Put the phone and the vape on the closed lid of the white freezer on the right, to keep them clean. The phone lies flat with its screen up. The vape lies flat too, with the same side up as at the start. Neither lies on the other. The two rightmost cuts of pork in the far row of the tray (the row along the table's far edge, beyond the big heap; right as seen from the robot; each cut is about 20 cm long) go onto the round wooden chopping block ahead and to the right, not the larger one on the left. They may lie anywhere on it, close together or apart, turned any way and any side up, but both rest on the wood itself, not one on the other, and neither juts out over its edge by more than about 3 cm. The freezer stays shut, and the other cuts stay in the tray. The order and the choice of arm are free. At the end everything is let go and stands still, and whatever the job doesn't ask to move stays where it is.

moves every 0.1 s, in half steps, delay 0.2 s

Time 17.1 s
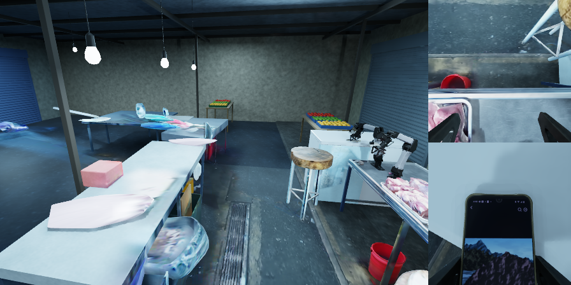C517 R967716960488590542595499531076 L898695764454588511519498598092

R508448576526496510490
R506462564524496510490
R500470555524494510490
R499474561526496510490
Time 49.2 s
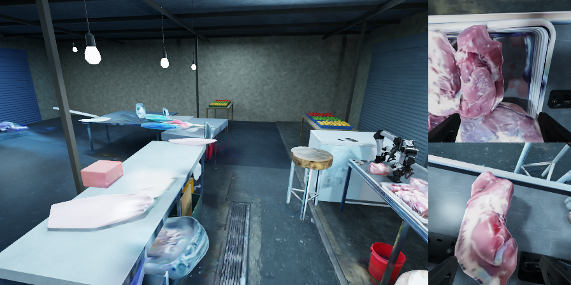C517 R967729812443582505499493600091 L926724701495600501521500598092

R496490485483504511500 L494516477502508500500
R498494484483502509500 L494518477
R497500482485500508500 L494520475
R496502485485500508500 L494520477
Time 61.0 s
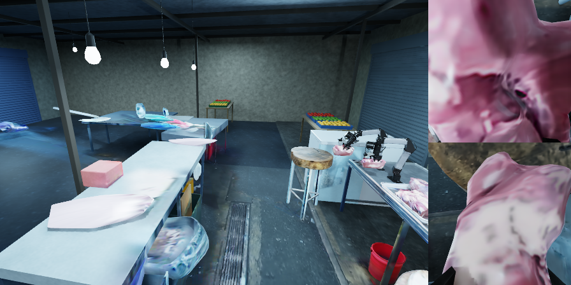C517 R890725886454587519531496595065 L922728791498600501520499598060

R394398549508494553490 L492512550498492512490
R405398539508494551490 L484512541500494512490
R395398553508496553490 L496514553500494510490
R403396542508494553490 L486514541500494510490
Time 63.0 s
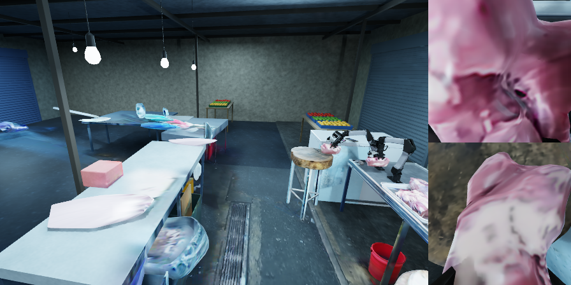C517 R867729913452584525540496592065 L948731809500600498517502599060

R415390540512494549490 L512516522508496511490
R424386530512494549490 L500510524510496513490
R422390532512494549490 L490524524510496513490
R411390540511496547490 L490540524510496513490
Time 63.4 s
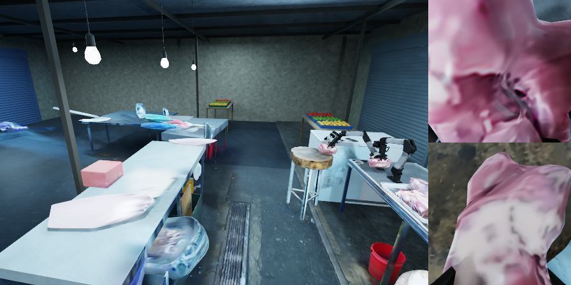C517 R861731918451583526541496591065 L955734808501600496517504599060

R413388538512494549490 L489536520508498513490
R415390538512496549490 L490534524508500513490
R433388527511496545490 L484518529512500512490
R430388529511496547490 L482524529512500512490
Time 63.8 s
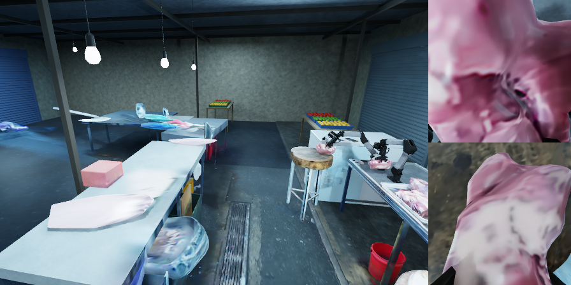C517 R857732922451583527542496591065 L956739808501600495514505599060

R429386527511496547490 L482526525510500513490
R431388527511496547490 L481530523510500513490
R433390527511496547490 L481526521508500513490
R437394526511496545490 L481522523510502513490
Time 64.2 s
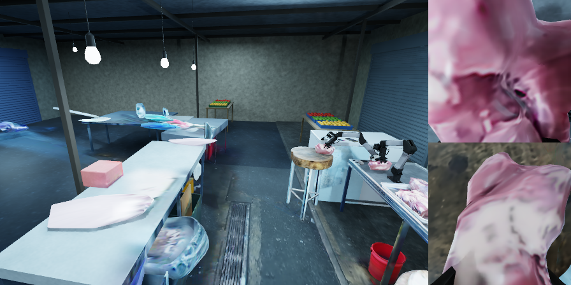C517 R854733924451583527542496590065 L957742808501600496514504599060

R439394526511496545490 L480520525510502513490
R439396526511496545490 L480522525510502513490
R439398526511496543490 L481522523508502513490
R443398523511496543490 L481516523508502511490
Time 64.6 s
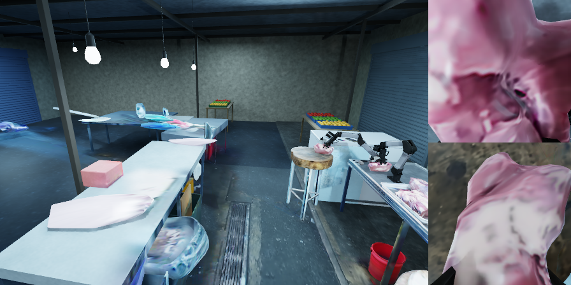C517 R852733926450582528543496590065 L957746808500600497513503599060

R446398519509496543490 L481510523508502511490
R450398516509496543490 L481506523508502511490
R452398516509496543490 L481506521508502511490
R452398516509496543490 L481506519506502511490
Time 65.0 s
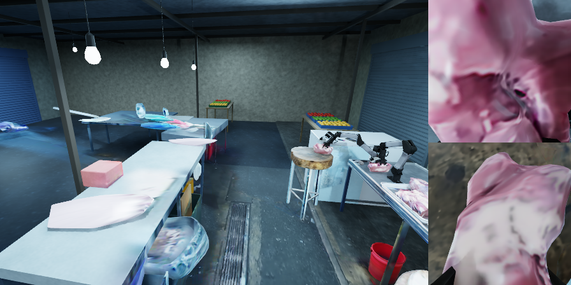C517 R850734927450582528543496590065 L957747809500600497514503599060

R452398516511496543490 L481506519506502511490
R452400514510496541490 L482504517506502511490
R452402514512496541490 L484504513504502510490
R451402512512496539490 L489504508501502508490
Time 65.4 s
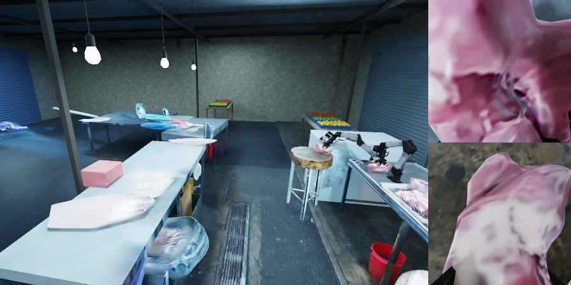C517 R851734927449582527543497590065 L956748810499600499514501599060

R453408511514496536490 L494504503
R459416512515498532490 L498502502
R466432513514500526490
R475446510511500520490
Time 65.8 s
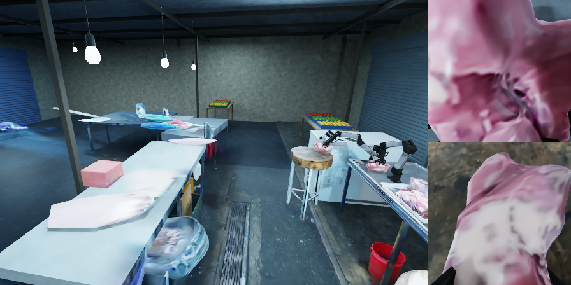C517 R848729928443578526542500591065 L954748811495600501514500599060

R483452509511500517490
R485456508508500515490
R485456508508500515490
R485484508507500509490 L500510500
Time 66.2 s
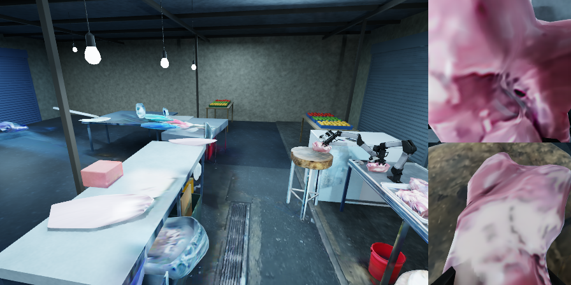C517 R846728928441576527542501591065 L954748811495600500514500599060

R485512508504500501490 L500520500
R485512508 L500518500
R487532510502500498490 L500520500
R490550512499500494490 L498518502
R490566512498500490490 L498520502
R489566510498500490490 L500516500
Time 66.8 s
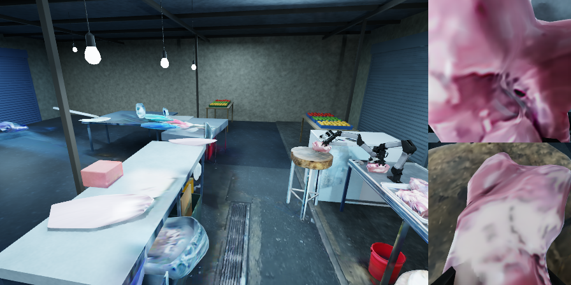C517 R846727928440575527542501591065 L954751811495600500514501599060

R489576510496500488490 L500514500
R490588512496500485490 L500512500
R489598510495500483490 L500512500
R487608510493500483490 L500512500
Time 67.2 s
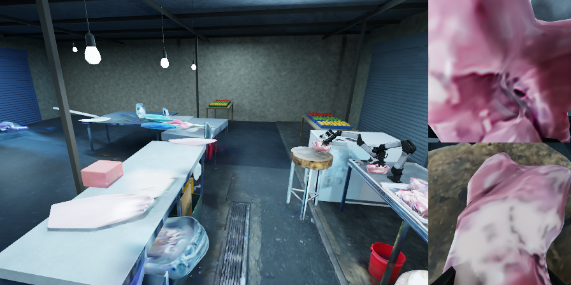C517 R846726928440575527542501591065 L954753811495600500514500599060

R489622510493500481490 L500510498
R492632511492500477490 L500510498
R491634509492500477490 L500510498
R493632509492502477490 L500510498
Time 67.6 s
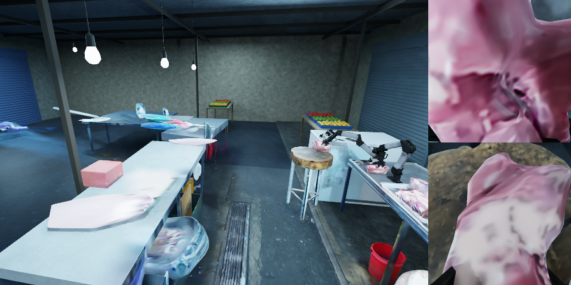C517 R846725929440575528542501591065 L954754811495600501515500599060

R495622509493502479490 L500508498
R493610509493500481490 L500506498
R493606509495500483490 L500504498
R493606509495500483490 L502504498
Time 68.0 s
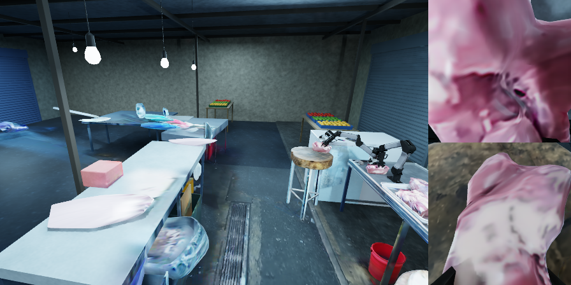C517 R846728929442577526542501591065 L954755811495600501515500599060

R493606509495500483490 L502504498
R495604509495502483490 L501504496
R495596509496502485490 L501504496
R497570507498500488490 L501504496
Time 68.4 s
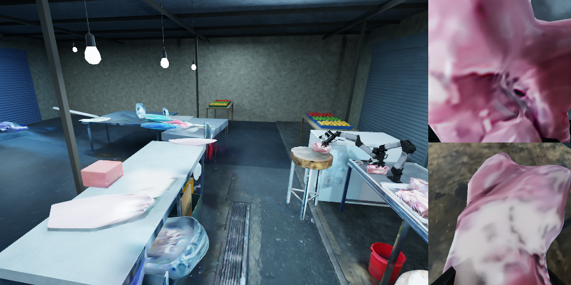C517 R846731929443578526542501591065 L954755811495600501515500599060

R495550507499500494490 L501504496
R495548505499500494490 L501504496
R495548505497500494527 L501504496498498498533
R495546505497500494527 L501504496498498498533
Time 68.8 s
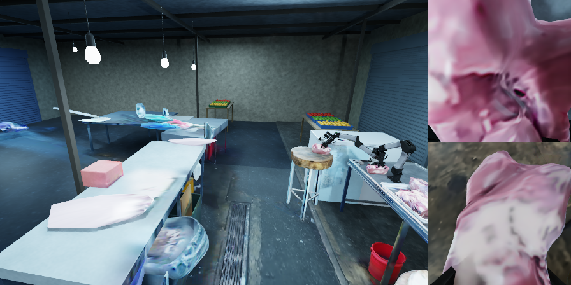C517 R846735929445580525542500591066 L954755811495600501515500599060

R496546503497500494523 L501502496498498498527
R526596486486500474500 L501502494
R547634474477500457500 L501502494
R550626472477500457500 L503502493
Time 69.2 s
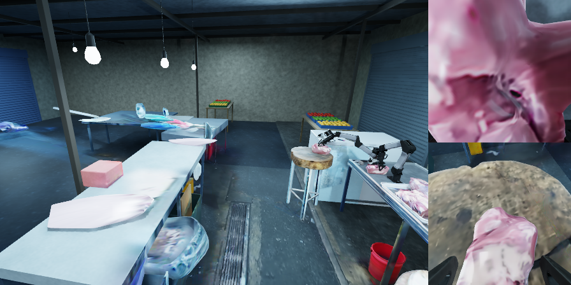C517 R838724933433566533543499590091 L954755812494600502515499599091

R548598472480500463500 L503502493
R548582472481500467500 L503502493
R560560466481500467500 L503480493
R571538463481500469500 L503460495
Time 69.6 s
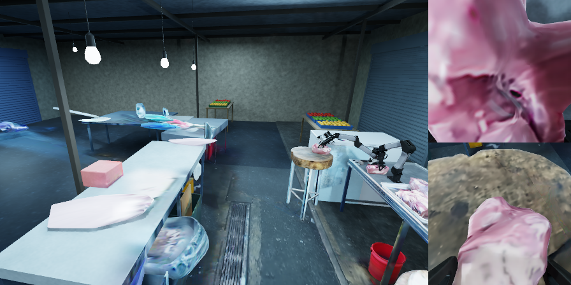C517 R839730933435570531542499591091 L954755812494600502514499599091

R592510453481500469500 L501422496
R603478445481502471500 L500390500
R608444441484500476500 L489372483502500502500
R608400439490500485500 L481370458
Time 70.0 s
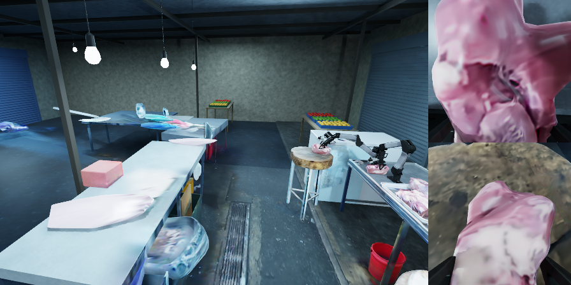C517 R843733931440574529542498591091 L954750812495600501514500599091

R585394450493500493500 L484412452492502501500
R581398447 L479434443490506504500
R582424441495500495500 L472448436488508504500
R576458445492500489500 L469454446493508505500
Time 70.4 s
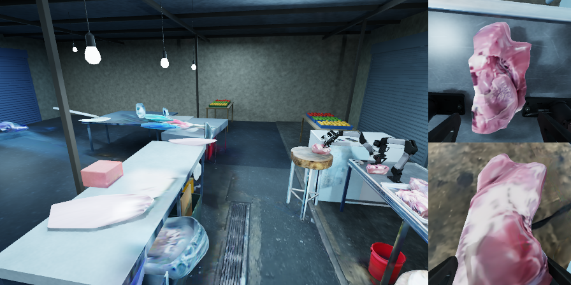C517 R853726925444578527541498591091 L951732811493600505511496599091

R574458440493498493500 L461452447499510508500
R574456432495498497500 L458460442500512510500
R582460416495496497500 L447460433500510512500
R575448409 L445458432500512512500
